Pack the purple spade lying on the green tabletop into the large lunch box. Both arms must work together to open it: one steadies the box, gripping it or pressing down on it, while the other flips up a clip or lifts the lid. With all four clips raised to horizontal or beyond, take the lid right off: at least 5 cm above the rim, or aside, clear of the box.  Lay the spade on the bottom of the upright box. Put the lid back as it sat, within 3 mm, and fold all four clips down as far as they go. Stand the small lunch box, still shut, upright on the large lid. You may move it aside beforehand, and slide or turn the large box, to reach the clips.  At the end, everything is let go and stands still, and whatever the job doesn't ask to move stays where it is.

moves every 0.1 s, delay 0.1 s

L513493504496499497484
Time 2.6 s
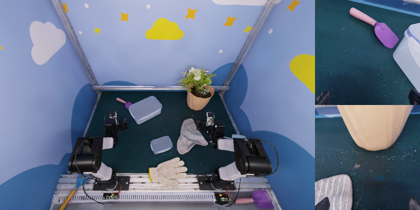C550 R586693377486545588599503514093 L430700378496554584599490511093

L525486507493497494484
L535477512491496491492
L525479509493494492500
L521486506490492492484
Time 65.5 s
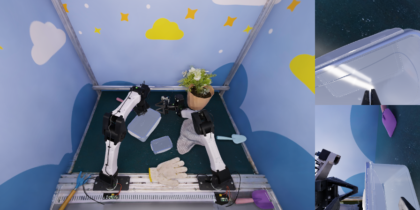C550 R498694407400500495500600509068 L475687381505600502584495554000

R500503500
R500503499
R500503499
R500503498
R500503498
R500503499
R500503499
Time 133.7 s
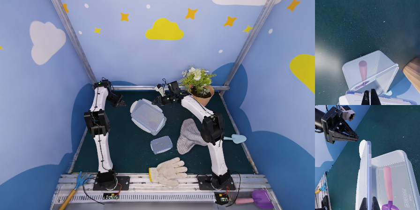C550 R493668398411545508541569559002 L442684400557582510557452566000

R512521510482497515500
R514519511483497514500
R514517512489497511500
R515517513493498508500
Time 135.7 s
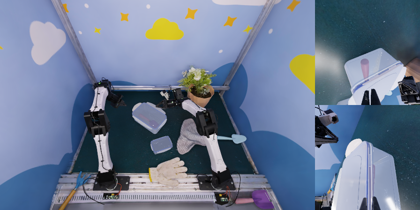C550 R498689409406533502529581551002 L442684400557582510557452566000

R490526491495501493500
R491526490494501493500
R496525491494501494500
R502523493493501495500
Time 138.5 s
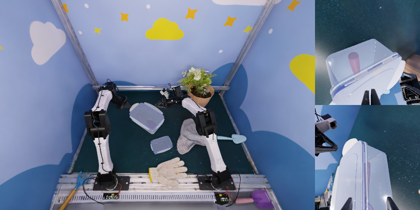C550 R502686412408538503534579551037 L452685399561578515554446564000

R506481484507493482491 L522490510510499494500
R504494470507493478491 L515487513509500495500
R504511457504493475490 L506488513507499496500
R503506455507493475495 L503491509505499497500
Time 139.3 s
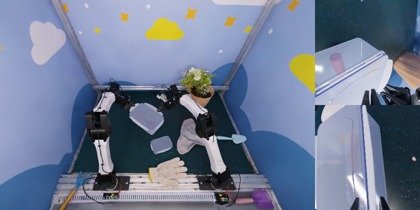C550 R502687395432574499554550568017 L458684401564574521551439561000

R505483466515493478492 L501496501
R505483466515494478495
R507482469514495480495
R508481472513496482500 L500503499
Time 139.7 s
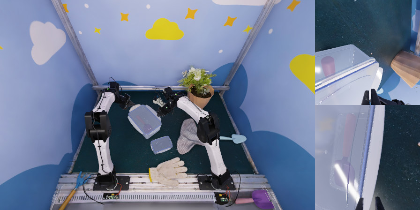C550 R501686383451587504557529577007 L459683401565573523550437559000

R509480478511497485500 L500502500
R509482487508499490500
R509483489507500492495
R509483489506500493495
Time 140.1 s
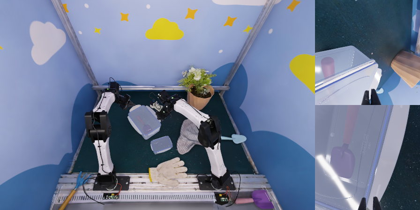C550 R501685378463592508556516581000 L459683401565573522550437560000

R507482488506499494500
R504480487506498495500
R504479487506499495500
R505480488506499495500
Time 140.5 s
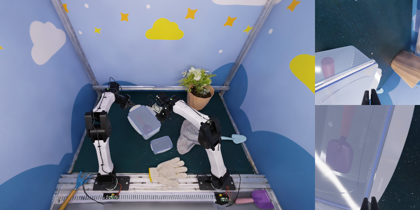C550 R502685375469595511555509583000 L459683401565573522550437560000

R505480488506499495500
R505481491505500497500
R504482494504501499500
R504482496503501501500
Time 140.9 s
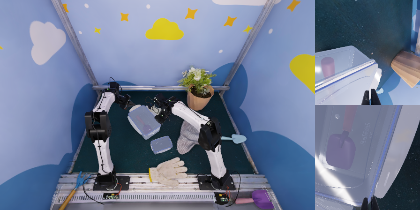C550 R502685372474596512554504584000 L459683401565573522550437560000

R504482497503501501500
R503481497503501502500
R503481497503501502500
R502483497502501502500
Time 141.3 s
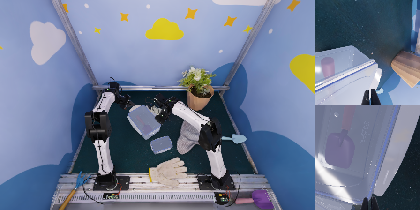C550 R502683372474595514554503584000 L459683401565573522550437560000

R501489498
R500498498
R500502499
R499502500 L500502499
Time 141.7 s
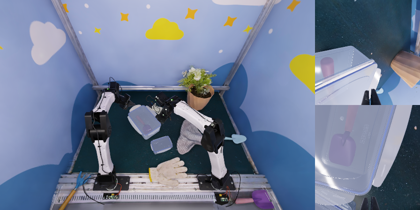C550 R503679371473595515554502584000 L459683401565573523550437559000

R499502500 L500502499
R499502500
R499502501 L499502499
R499502501
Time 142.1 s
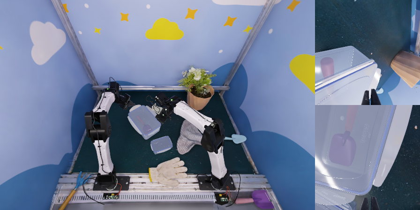C550 R503679371473595515555503584000 L459683401565573523550437559000

hold
hold
hold
hold
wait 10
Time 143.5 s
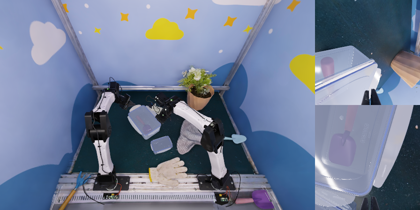C550 R503680372473595515555503584000 L459683401565573522550437560000

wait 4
R493501490500505500500 L500502498502506498500
R486502480500510500500 L500503496503511497500
R480503472500514500500 L501503494505516495500
R480503468500517500500 L503502494507519493500
R483500470501520501500 L505497494509520492500
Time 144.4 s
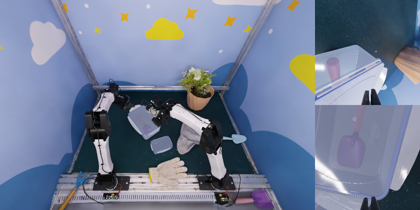C550 R496683364475596516561503579000 L457686399568571516554436554000

R486496473502522501500 L506494494510521491500
R494501483503517501500 L505500496508516492500
R502505493503512502500 L504507498506511494500
R511508496502508502500 L501510503504507496500
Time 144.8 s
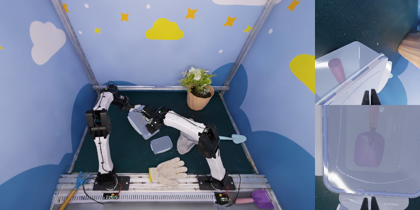C550 R491687355479596518571502570000 L457688398574567510558430543000

R514504496503506502500 L498511508503504497500
R515502493503504502500 L495512512503503497500
R516507490502503501500 L493510514504502497500
R516514491 L493516513504502499500
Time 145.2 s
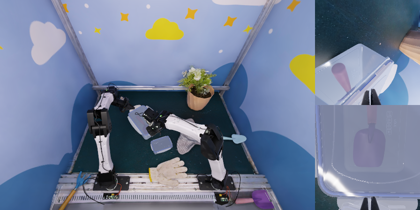C550 R492688355474594523574504567000 L457691400576564508556428541000

R517521491499501497500 L493522511503501500500
R516527492498501495500 L496525507503501501500
R515533493497501493500 L498527504503501502500
R511531499498501494500 L505529495499502501500
